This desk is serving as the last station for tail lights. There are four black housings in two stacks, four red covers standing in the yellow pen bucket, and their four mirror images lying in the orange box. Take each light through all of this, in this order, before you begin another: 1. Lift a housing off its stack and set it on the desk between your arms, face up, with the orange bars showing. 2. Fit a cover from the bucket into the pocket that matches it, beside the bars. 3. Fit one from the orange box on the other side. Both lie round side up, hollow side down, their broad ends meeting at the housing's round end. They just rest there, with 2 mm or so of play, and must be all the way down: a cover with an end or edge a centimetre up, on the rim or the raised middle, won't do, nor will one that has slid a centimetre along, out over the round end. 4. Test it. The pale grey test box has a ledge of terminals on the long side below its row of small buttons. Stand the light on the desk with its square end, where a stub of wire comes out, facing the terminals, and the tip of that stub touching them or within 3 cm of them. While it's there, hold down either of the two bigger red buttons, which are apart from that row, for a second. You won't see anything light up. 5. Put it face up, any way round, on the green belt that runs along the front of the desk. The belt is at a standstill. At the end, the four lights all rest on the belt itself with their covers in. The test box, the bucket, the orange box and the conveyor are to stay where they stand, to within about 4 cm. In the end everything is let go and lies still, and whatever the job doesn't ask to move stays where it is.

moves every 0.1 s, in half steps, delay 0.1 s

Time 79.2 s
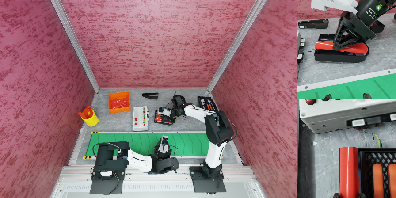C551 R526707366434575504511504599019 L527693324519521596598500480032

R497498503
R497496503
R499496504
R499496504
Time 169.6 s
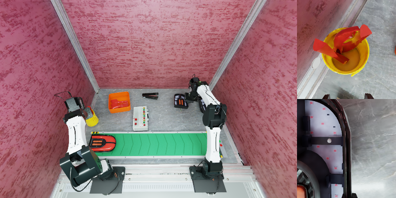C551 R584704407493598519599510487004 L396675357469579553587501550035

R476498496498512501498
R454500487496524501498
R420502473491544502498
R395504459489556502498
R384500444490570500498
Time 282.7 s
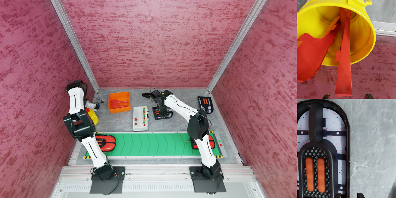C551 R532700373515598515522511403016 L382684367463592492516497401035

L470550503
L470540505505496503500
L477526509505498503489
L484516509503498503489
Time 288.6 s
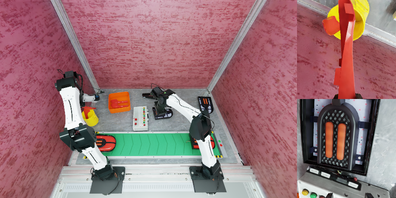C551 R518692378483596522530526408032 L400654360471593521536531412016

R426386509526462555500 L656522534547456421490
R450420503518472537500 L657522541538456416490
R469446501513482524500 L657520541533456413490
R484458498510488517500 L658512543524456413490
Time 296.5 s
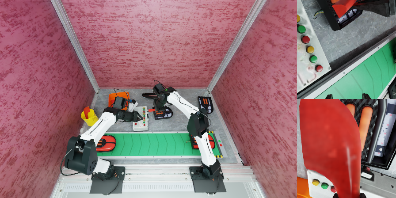C551 R519700382480598509528514405019 L489682350565571527575444464030

R578552457470514470490 L533500516578486545500
R559542469482508481490 L555488537580480535500
R540530477489504487490 L582480554577474520500
R526512486494502490490 L601474561576468508500
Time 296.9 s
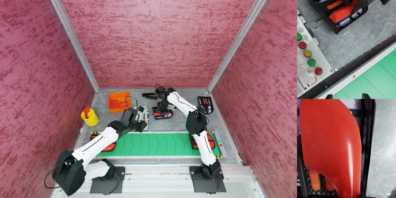C551 R527708378490599499524501403019 L500684346552568551582477447030

R519496490496502493490 L608488556570462498500
R519496490496502493490 L609506544563458492500
R519496490496502493490 L590526527556456488500
R519496490496502493490 L572534517552456488500
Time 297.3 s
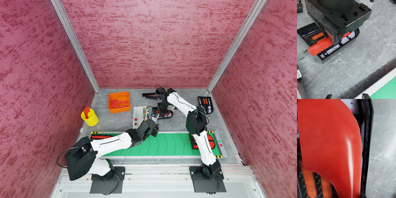C551 R527708378490599499524501403019 L518688347547554570585494448030

R517496490497502495490 L541532510544460486500
R514496491 L523526507538464486500
R508496492 L504504511528472486500
R503490495 L498490516519478488500
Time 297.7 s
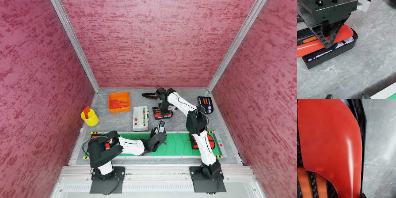C551 R530709377493600496523498403019 L527697345537537585591502460030

R500488498 L494486515512484493500
R499488498 L495496511507488496500
R498488500 L496504507504492499500
R498490501 L499508506502494500500
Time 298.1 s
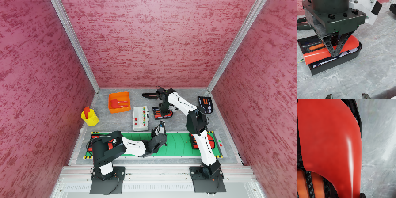C551 R530709377493600496523498403019 L526694346534532588593499464030

R498494501 L499512504
L501510502
hold
L504498501
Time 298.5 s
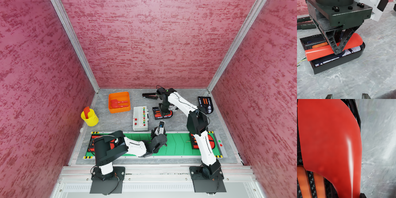C551 R530708377493600497523499403019 L525696347532532589594501466030

L504496501
L504496501
L504496501
L504496501
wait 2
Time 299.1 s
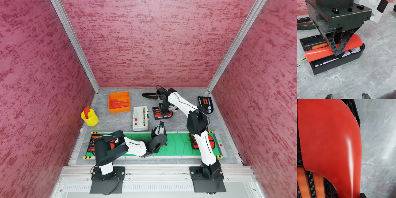C551 R530708377493600497523499403019 L526695347532531589594500466030

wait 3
R501504502
R505508505497500503490
R509510506
R511512507497500505490
R509514506494498507490
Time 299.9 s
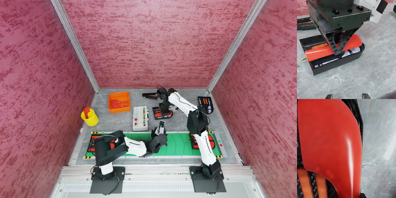C551 R531708378492600497522499402019 L526695347532531589594500466030

R505512505496498507490
R499508504496496507490
R498508501497496505490
R496506499497496503490
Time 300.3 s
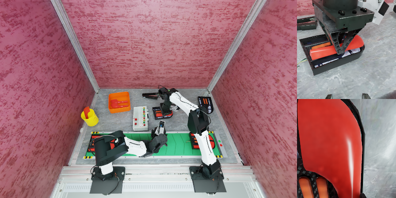C551 R532710378490599496522498402019 L526695347532531589594500466030

R496506499
R498506500
R498506500
R498506500
R500506500
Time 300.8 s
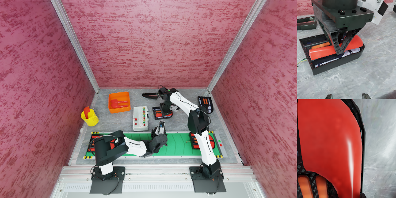C551 R532710378489599496523498403019 L526695347532531589594500466030

R500506500
R500506500
R500506500
R500506500
R500506500
R500506500
R500506500
R500506500
R500506500
R500506500
R500506500
R500504500
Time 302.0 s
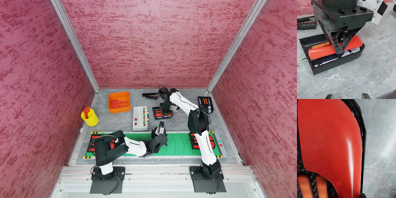C551 R532710378489599495523498403019 L526695347532531589594500466030

hold
hold
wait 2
R501502502 L478496515497498503500
R501504502 L456490531494494507500
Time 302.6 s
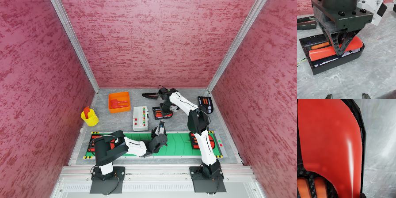C551 R532710378489599495523498403019 L526696347532532589594500466030

R503508503 L423484548491490514500
R504510501 L395476562488486518500
R504510501 L378480564481488520500
R507510497 L373494561476490525500
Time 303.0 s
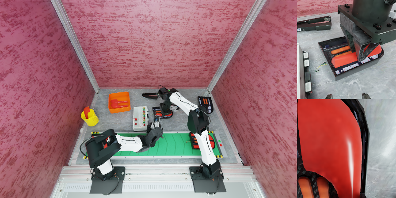C551 R532710379488599496523499403019 L512690357523537590597502475030

R505510497498500500514 L372504554471490526500
R505510497498500500508 L379504550467492525500
R509490496498500500505 L383496551464494520500
R511470496 L383488551465494517500
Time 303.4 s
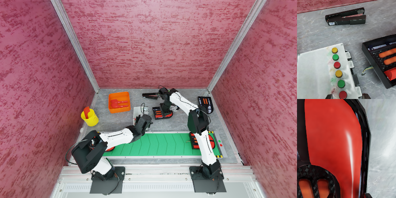C551 R532711379488599496523499403028 L493689368511549586598508484030

R511454496 L384486549464494512500
R511438496 L387488545463494510500
R515446487504488501507 L388488548462494505500
R522458476508476500507 L392494549463494502500
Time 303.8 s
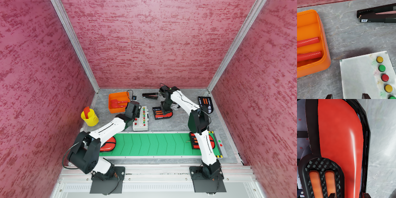C551 R533706380488599497523500403028 L473684380500561579599509493030

R531460466518460500505 L393508547461496499500
R534442471534450504500 L393514545462498497500
R539430474552436506500 L395512543464498494500
R542430479562428506500 L400510542469498491500
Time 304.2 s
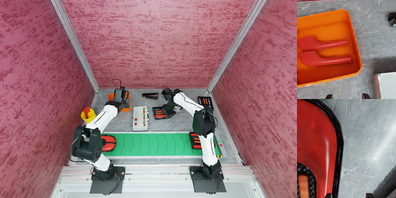C551 R538706372489599496540501408034 L453680392495572569600506501030

R544440479569424504500 L419512530476500490500
R543448483574422501500 L436516520479502491500
R541456485577422495500 L469518503485506494500
R538456486582424492500 L491516496489506495500
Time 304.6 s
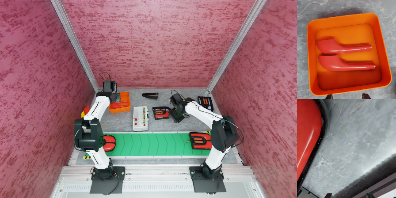C551 R548701361485598515569521430034 L438680399495579562600502506030

R532452493585426489500 L504512493492506498500
R528450496587430487500 L503508495496506499500
R520446501590432486500 L502506499
R514442501592436485500 L502506500
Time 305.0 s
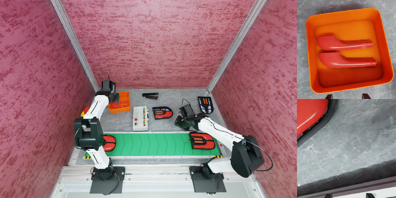C551 R555700352480590539589534468034 L437681398497581559600500505030

R507434504594440483500 L502506500
R503426507597442482500 L500504500
R496420507597446480500
R493414504597450480500
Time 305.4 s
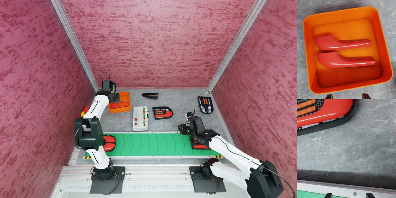C551 R559698347471573562595530509034 L438681398498581559600500503030

R486412505590458482500
R485410503586464483500
R481412502575470487500
R484418500566476489500
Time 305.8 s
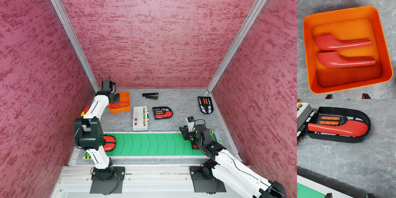C551 R559691344461548578591510540034 L438681398498581559600501503030

R486430505550484495500
R488444507535490500500
R490452508526494504500
R490460506519496505500
